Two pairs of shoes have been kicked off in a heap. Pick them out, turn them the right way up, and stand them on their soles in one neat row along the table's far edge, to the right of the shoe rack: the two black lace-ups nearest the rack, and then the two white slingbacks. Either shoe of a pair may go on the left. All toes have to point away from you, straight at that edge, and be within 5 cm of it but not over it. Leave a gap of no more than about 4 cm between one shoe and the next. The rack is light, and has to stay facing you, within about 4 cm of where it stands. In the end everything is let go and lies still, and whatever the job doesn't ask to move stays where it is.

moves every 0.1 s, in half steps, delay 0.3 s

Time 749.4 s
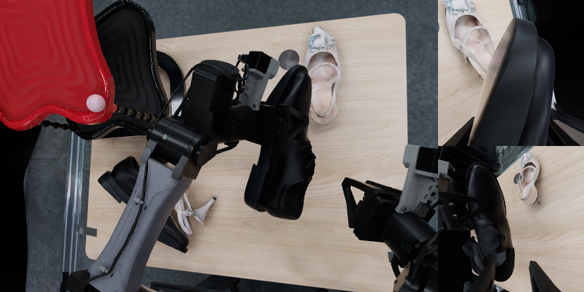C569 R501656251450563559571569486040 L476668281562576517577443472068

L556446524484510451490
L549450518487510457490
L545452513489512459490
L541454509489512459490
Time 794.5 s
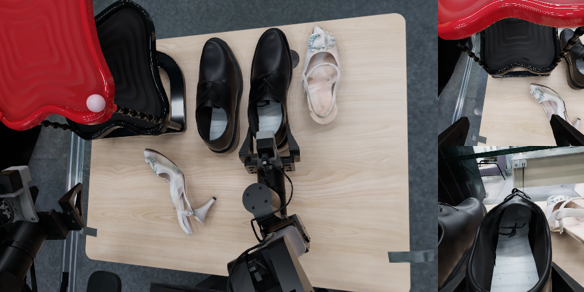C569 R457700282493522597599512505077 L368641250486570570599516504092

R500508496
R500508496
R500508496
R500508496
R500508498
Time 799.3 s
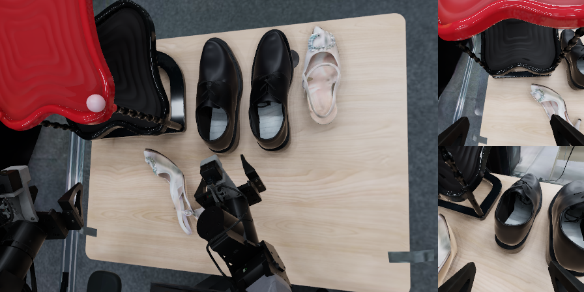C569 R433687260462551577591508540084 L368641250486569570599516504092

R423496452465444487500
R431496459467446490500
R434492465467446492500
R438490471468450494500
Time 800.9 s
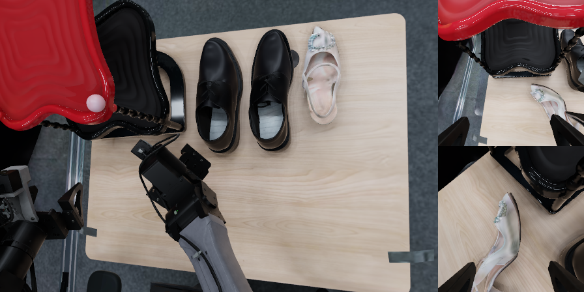C569 R405687258441577524559521578083 L368641250486569570599516504092

R468492498501490510500
R470484500503490510500
R470482500503490510500
R470482500503490510500
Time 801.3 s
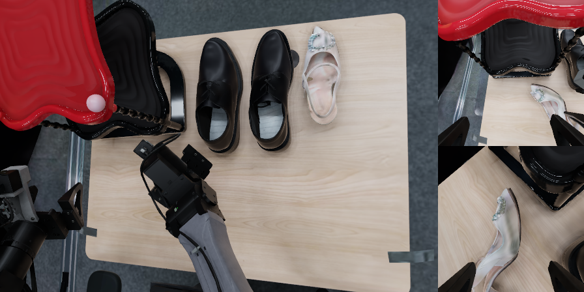C569 R405690257442578522559522578083 L368641250486569570599516504092

R470482500503490510500
R474482500503492510500
R482484501503494508500
R490490501502496504500
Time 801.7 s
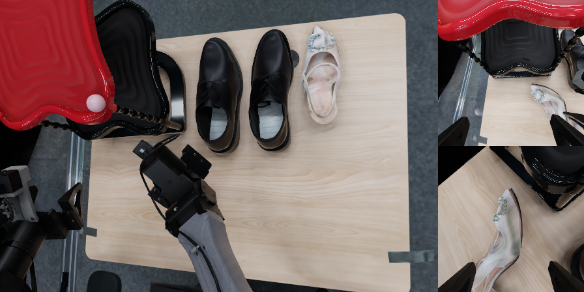C569 R404690257441578522559522578083 L368641250486569570599516504092

R496494502
hold
hold
R504506498
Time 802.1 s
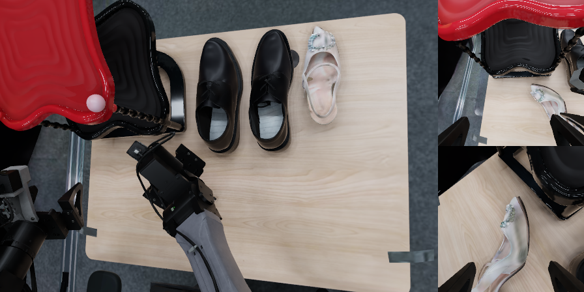C569 R401688257437575521555524580083 L368641250486569570599516504092

R504506498
R504504498
R504504498
R504504498
R502504498
R502504498
R502504498
R489522511504506502500
R476540522506510506500
R460542529507510509500
R453538533507510509500
R454532531508508507500
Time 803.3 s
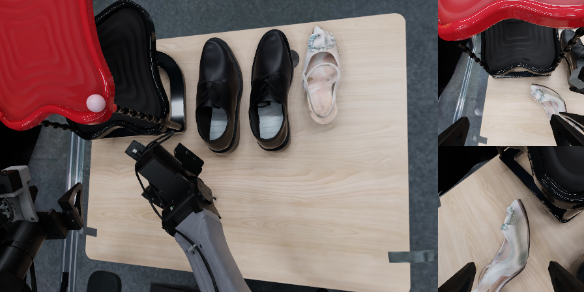C569 R400688258436574521554523581083 L368641250486569570599516504092

R456524531508508507500
R464506529507508509500
R468502528508508507500
R472502524506508506500
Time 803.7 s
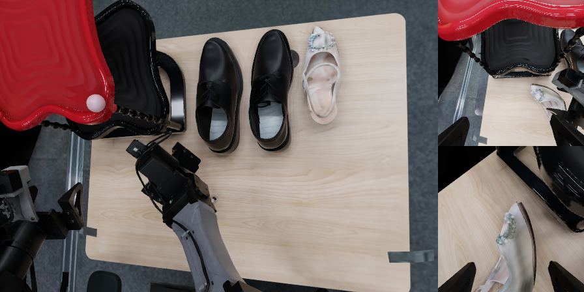C569 R394698260436574521554524581083 L368641250486569570599516504092

R472506522506506504500
R479506518504506504500
R483504515504506502500
R487502513502504502500
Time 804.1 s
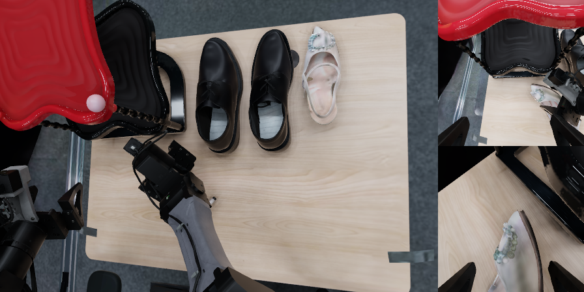C569 R389701261435573522554524581083 L368641250486569570599516504092

R487502511
R487504509502504502500
R488508505500502500500
R488504505
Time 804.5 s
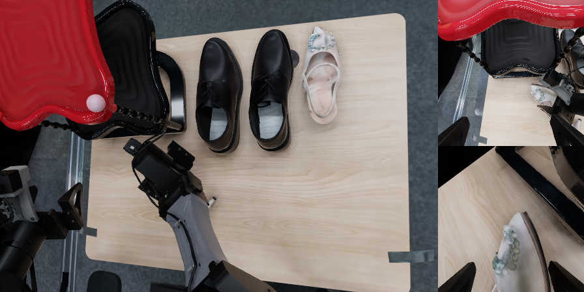C569 R388704261436573521554524581083 L368641250486569570599516504092

R491498507
R495496508
R495494508
R495494508
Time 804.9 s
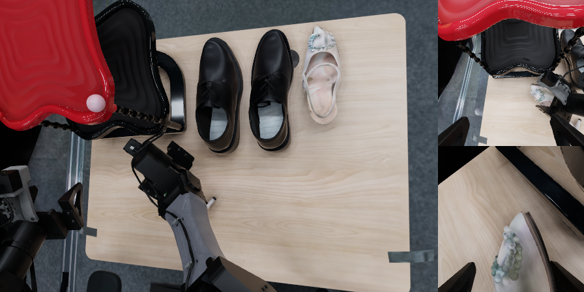C569 R387705261436574520553524581083 L368641250486569570599517504092

R495494508
R495496508
R498496506
R498498504
R500500504
hold
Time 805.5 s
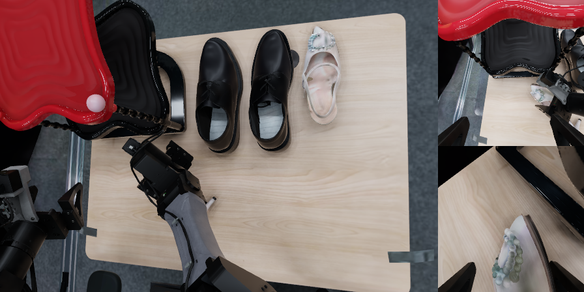C569 R386705262436574521554524581083 L368641250486569570599517504092

hold
hold
hold
hold
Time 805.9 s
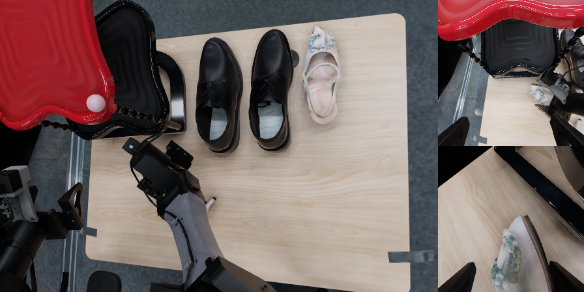C569 R386705262436574521554524580083 L368641250486569570599517504092

hold
R500500500500500500460
R500500500500500500460
R500500500500500500460
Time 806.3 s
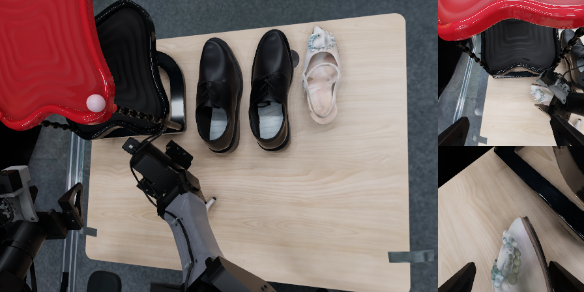C569 R386705262436573522554524580083 L368641250486569570599517504092

R500500500500500500460
R502500500500500500460
R500500500500500500460
R500500500500500500460
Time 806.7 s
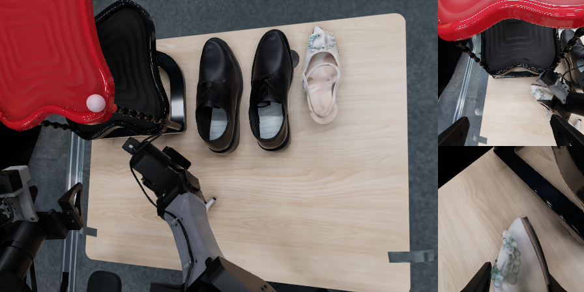C569 R386705262436573522555524580047 L368641250486569570599517504092

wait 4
R511488491494500496490 L501476520510496497500
R520474479491498491490 L501454542521494493500
R528462472485498487490 L498432558531490490500
R520432467487494491490 L496424558537484491500
R510402467490490497490 L493422546541478491500
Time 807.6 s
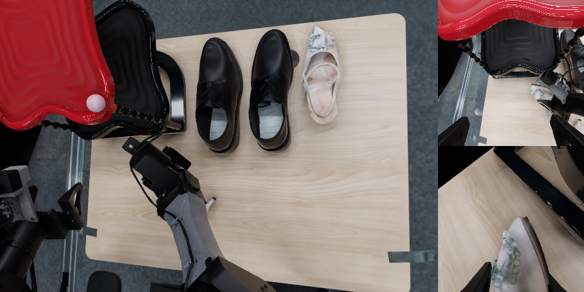C569 R386705262436574521555524580047 L368641251486569571599516505092

R502378468496486506490 L492428533539474491500
R508384444489480509490 L515434517539474491500
R518404417481476511490 L542442503541474491500
R528430396473474508490 L561446492541472491500
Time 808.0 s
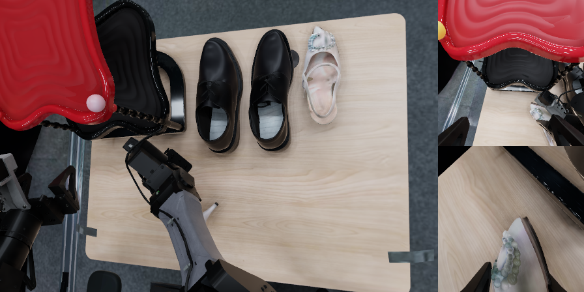C569 R388704260441580516556526578047 L367635258484561578599510513092

R548440417469484512490 L560450476543472489500
R571442439467496514490 L553458466543468487500
R583436464467504518490 L547470455543468485500
R567436483475506516490 L522470470533472488500
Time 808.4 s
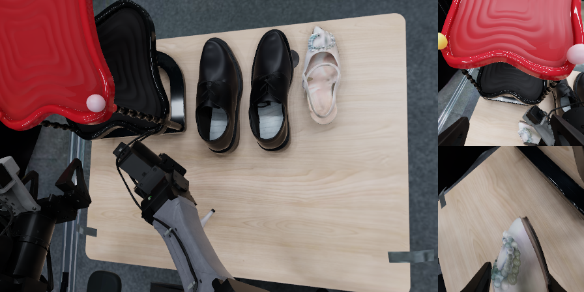C569 R389695254438578508551531580047 L375631259481552584598504520092

R560426498480510521490 L508474469533472486500
R554420500480512523490 L502480468535472483500
R564414505478514524490 L519492457536476481500
R554420500482512521490 L511480465533478482500
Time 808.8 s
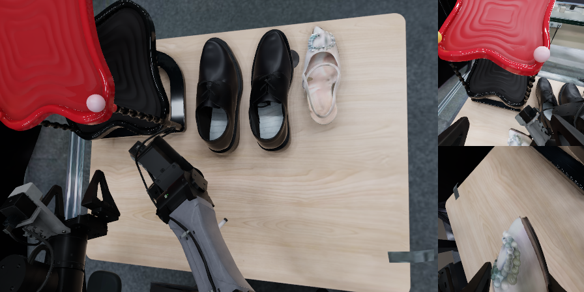C569 R399691251435576500550543575047 L388629253477538590596496527092

R550418506486514521490 L502478470534476480500
R544412507488516523490 L498488476532476476500
R547404516490520527490 L506502474532478472500
R543408515492518523490 L503498480528482476500
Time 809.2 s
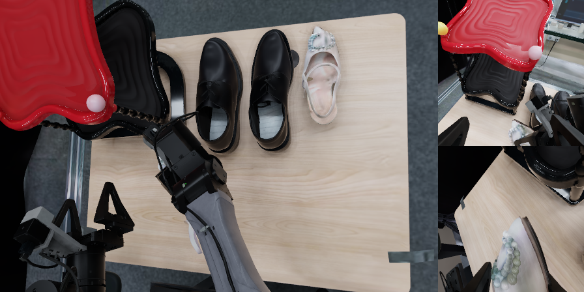C569 R406684258430571503553550568047 L394630247474529592594486531092

R540414529494520522490 L503496482528480472500
R533420539499522520490 L505498484530480470500
R534416555501526520490 L515508485531482466500
R528418552505522520490 L505504486526482470500
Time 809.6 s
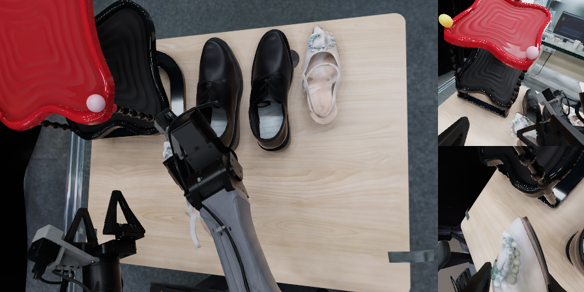C569 R413678263426567509557556560047 L397633244473522594591475533092

R523416564507524519490 L515508491524482468500
R519422570507524519490 L530516496523484464500
R520426584505526516490 L550530500521488461500
R521444574503522512490 L534526501518486467500
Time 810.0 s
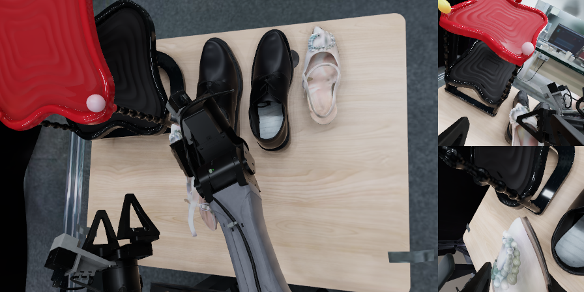C569 R418673271425564517562559551047 L402637243473517595587462532092

R519460570501522510490 L536524499516486467500
R516464561499520510490 L543520493519492463500
R511458567501520510490 L561522492519498461500
R512456559503516510490 L545522493514496467500
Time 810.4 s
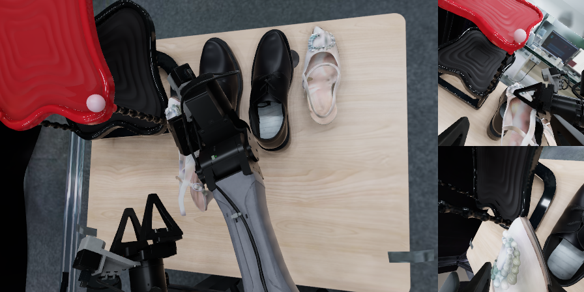C569 R420666282424560527565561546047 L412643243475514596581449529092

R513460547503514508490 L542522495510500475500
R511464535503510508490 L540518495507506480500
R508466531503508508490 L545522493505510486500
R508468527503506508490 L540520495505510490500
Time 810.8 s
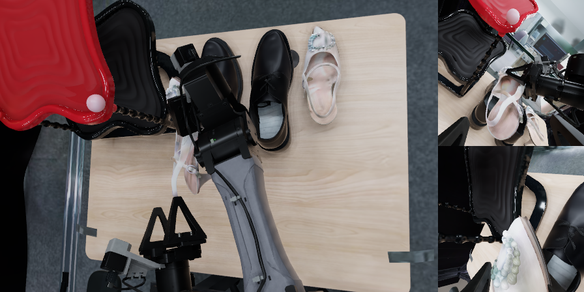C569 R420664291426558533567563540047 L423648242481513597574437523092

R508468523506506506490 L534516497503508492500
R511468519506506506490 L524510498503506492500
R511468515506504506490 L508506503502500494500
R509468515506504506490 L493504508502494498500
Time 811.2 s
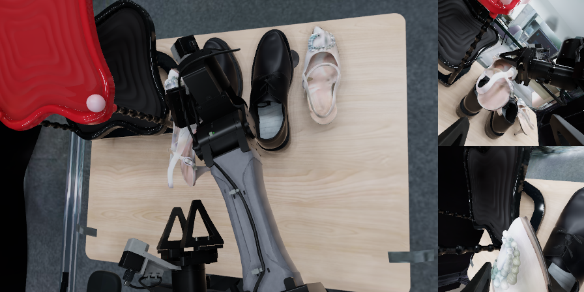C569 R420663295426558535567564538047 L430652242489512599573433517092

R509468513506502506490 L487504511500492500500
R509470513506502506490 L485506513500492502500
R509470511506502506490 L481506513498492504500
R507474509504502506490 L483506511498492506500
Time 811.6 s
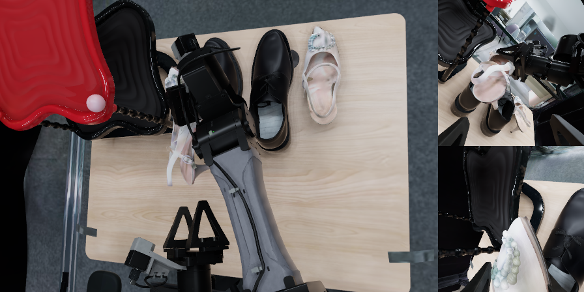C569 R420663295426558536568564537047 L432653242490511599571431515092

R504478504504500504490 L489506509498494506500
R498482500 L496506506498498506500
R496486498 L498502504
R496490496
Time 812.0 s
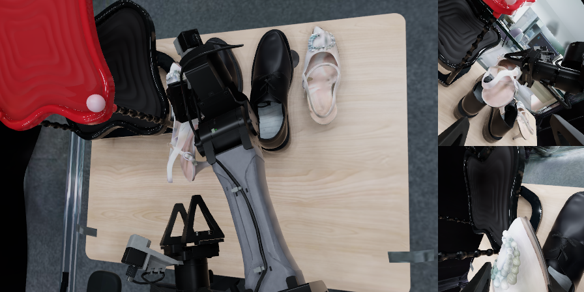C569 R421661297427557538568564536047 L429653244485511598570431519092

R496492496 L498504502
R498492496
R498492498
R498494498
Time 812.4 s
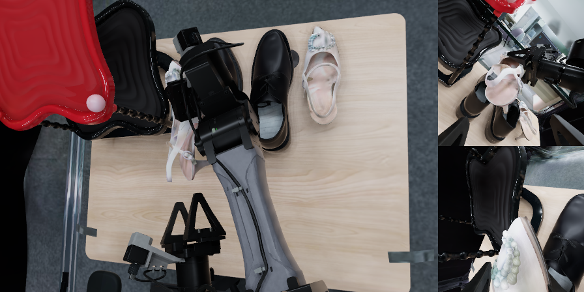C569 R421660297426556538567564537047 L429654244484512598571433520092

R500494498
R500494498
R500494498
R500494498
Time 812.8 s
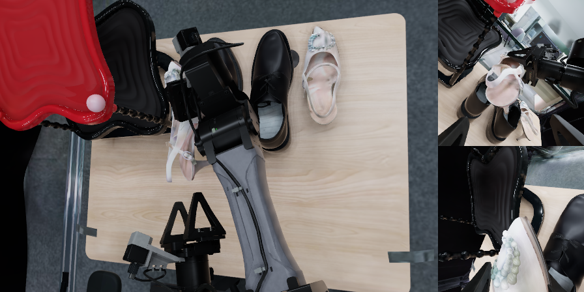C569 R421660297426555537567565537047 L429654244484512598572434520092

R500494498
R500494498
R500494498
R500494498
R500496498
R500496498 L509498511506506494500
R500496498 L521498520511514489500
R500496498 L516504533511514489500
R500496498 L511500541509512491500
R500496498 L509480547511508491500
R500496498 L513464547513508491500
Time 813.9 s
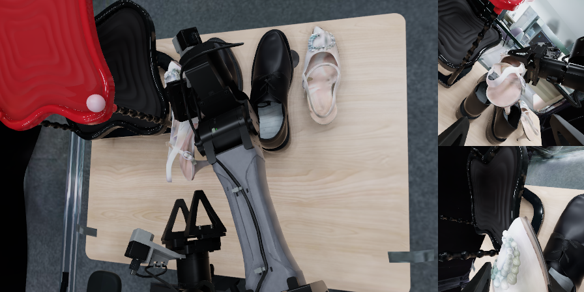C569 R421660297426555537567565537047 L429656246486511598572432518092

R500496498 L513464547513508491500
L511462547511508491500
L510462549511508491500
L512460549511508491500
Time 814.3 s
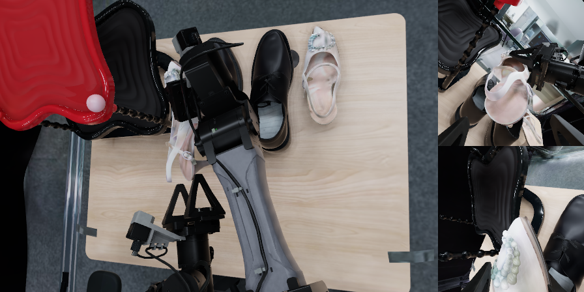C569 R421660297426555538567565537047 L427658253486510598572432518092

L512458551513508491500
L513456547513506491500
L513454537515506491500
L512458527513504491500
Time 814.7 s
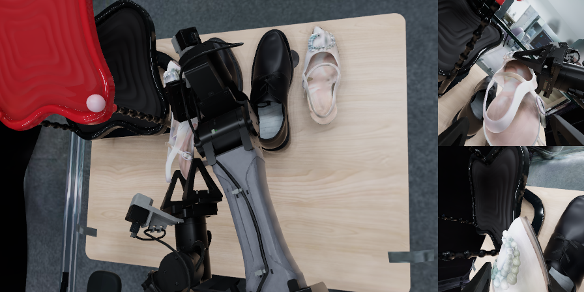C569 R421659297425555538567565538047 L426660260485512598572433519092

L507464521511502493500
L503468518509500493500
L503470516508500495500
L503472516508500495500
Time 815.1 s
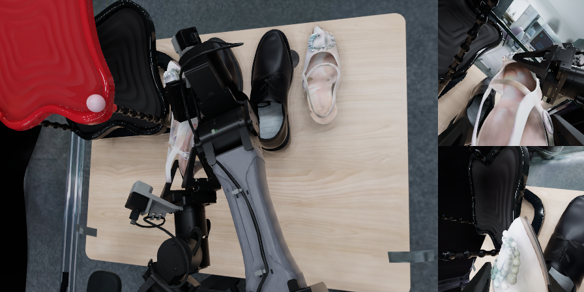C569 R421659297425555538567565538047 L425661265486512598572433518092

L503474516508500495500
L501476516508498495500
L505472514508500495500
L507470513508500495500
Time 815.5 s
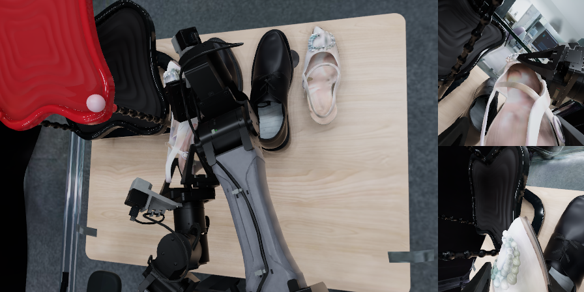C569 R421659297425555538567565538047 L424662266484513598572434520092

L507470511508500495500
L507470509508500495500
L507470509508500495500
L507470509508500495500
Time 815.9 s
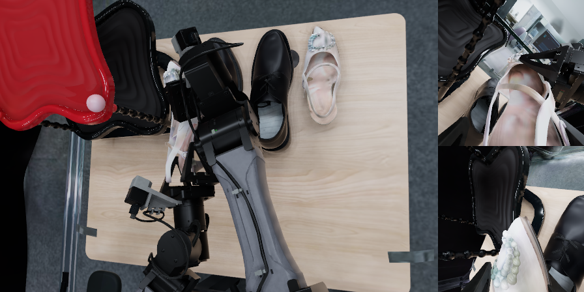C569 R421659297425555538567565538047 L423663267484513598572434521092

L507470509508502495500
L506476506506502496500
L504486502
L500494500
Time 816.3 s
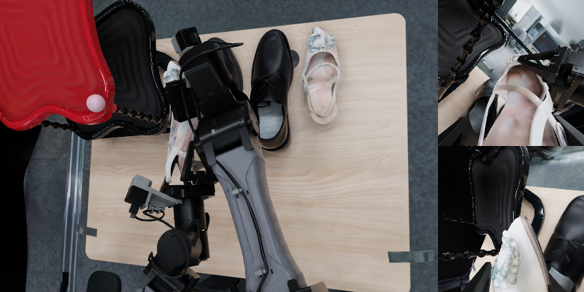C569 R421659297425555538567565538047 L424662267484512598572433520092

hold
hold
L500498500500500500460
L500498500500500500460
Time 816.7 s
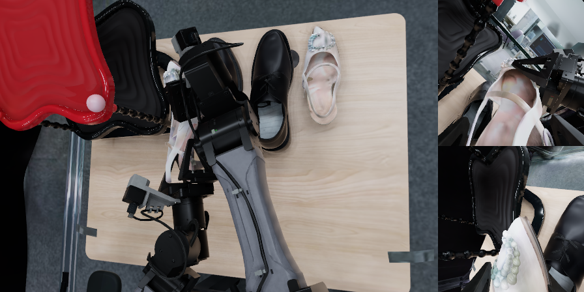C569 R421659297425555538567565538047 L424659268484510598571432519092

L500498500500500500460
L500500500500500500460
L500500500500500500460
L500500500500500500460
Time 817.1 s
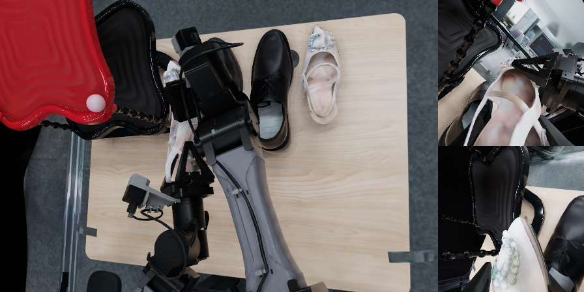C569 R421659297425555538566565537047 L424659268484510598571432518060

hold
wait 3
R501514484492496497536
R501526466484492497536
R515502455484490497528
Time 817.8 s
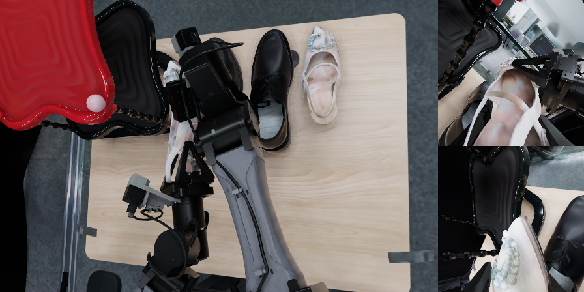C569 R421659297425555538566565538047 L424659268484510598571432518060

R532478448484492495500
R538464447486494495500 L500494500
R550450452488496495500 L494504498498496502490
R558444454488496495500 L488514495493494508490
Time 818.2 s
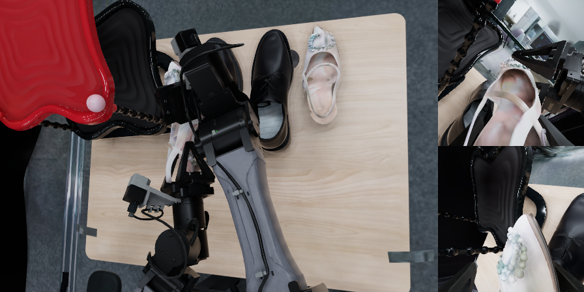C569 R421658295424555535565566538082 L424660268484511598571433519060

R554440454490494497500 L486522495489492511490
R553432458496496498500 L504520504487494515490
R553428462500498496500 L519512515485496517490
R558432470501502492500 L534496527489498517490
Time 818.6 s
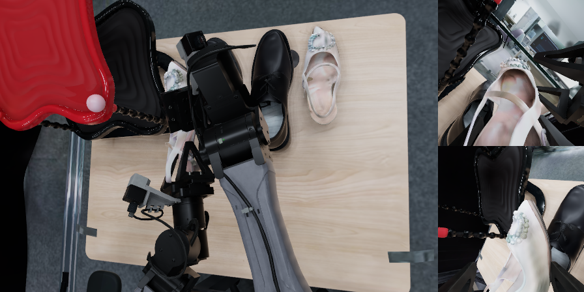C569 R428651290425557533566566536082 L424660268484511598572433519060

R548460477497502492500 L529488520493498514490
R558476476497506488500 L538488523493498514490
R570488475497510484500 L544492527491498517490
R586482478501516480500 L557492536490498521490
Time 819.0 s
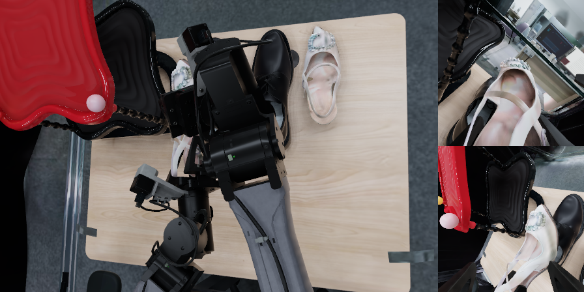C569 R435636287425554537566564540082 L427662271484517597577440523060

R571486483501514480500 L542494525493498516490
R576494480502516478500 L544496523493498518490
R580506474498516476500 L550498526493496520490
R595516469496520474500 L568498535490498523490
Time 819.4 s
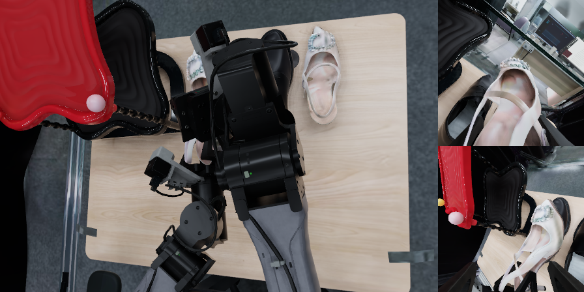C569 R443632285428556541569561539082 L434661276485520597581446524060

R576528474492518477500 L550500524493498518490
R574532469490518475509 L547504520493498520490
R577530468490518473509 L549508518492496521490
R593528463492522471505 L568510527492498523490
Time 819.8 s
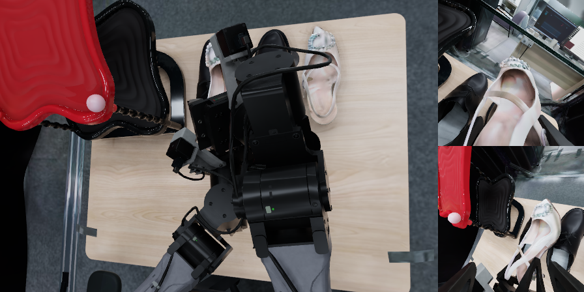C569 R455625282436557552577552537082 L446660282487523596586454523060

R577528468492518475500 L553510516495498520490
R573526461492518475500 L549514512494498522490
R573528459490518475500 L551516512494496524490
R588532454488522473500 L569518519494498526490
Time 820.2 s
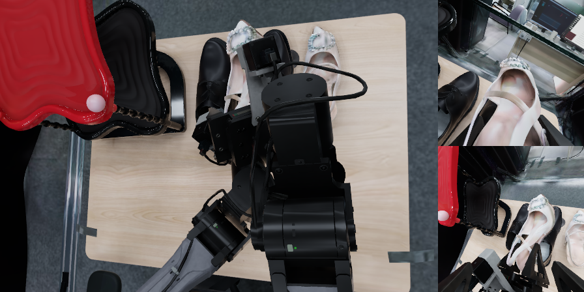C569 R466623278446560560584544531091 L456660287488525596590462521060

R571532465488518477500 L553516510494498522490
R569532459488518477500 L550522504494498524490
R574536455486520477500 L552526504494496524490
R586540446484524477500 L568528509496496526490
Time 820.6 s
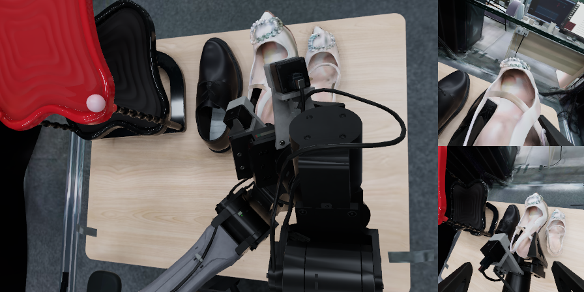C569 R476621273457561566590536525091 L467662291490527596594470519060

R567536459483520481500 L550526504496496522490
R564538455483520483500 L548532498496496524490
R568544453481520483500 L548534498496496526490
R582548444481526481500 L562536501498496528490
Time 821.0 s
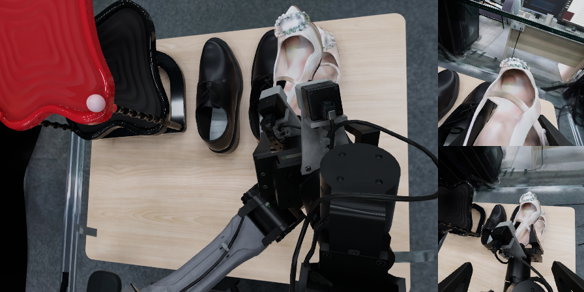C569 R485619267469563571595528517091 L478665293491529595596478516060

R563542457481520485500 L547534493498496524490
R560542454481520487500 L545540489496498526490
R564548453479522488500 L547542489498496526490
R579556442477528488500 L559544494500496526490
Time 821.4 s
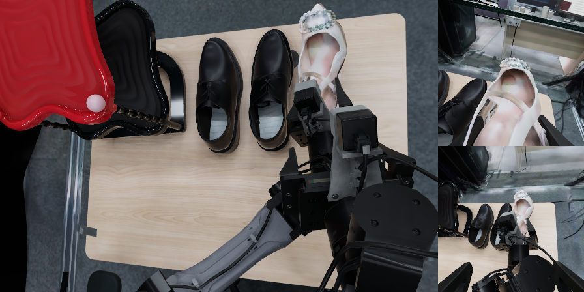C569 R495620260480564574597521508091 L488669294492530595598486513060

R560550452479522490500 L543540489500496522490
R556550448479522492500 L541546485500498522490
R560556446476524494500 L541546487500498522490
R573564439474530496500 L551546492503498520490
